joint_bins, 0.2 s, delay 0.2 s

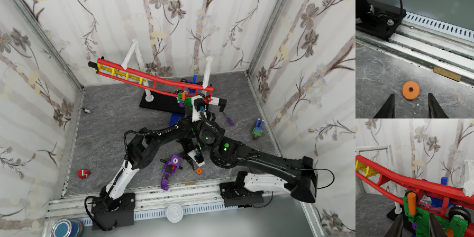R joints 59 61 49 14 45 0, 281 -80 365, 97 23 1, 23 -97 -2, 32. L joints -57 136 105 -70 50 106, 125 -108 46, -71 -29 -64, -38 93 -1, 41. Camera -129 -4 961, 50 -3 -86, -10 -99 -2

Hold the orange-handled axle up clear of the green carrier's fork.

128 128 128 128 128 128 84 128 128 129 129 127 129 112
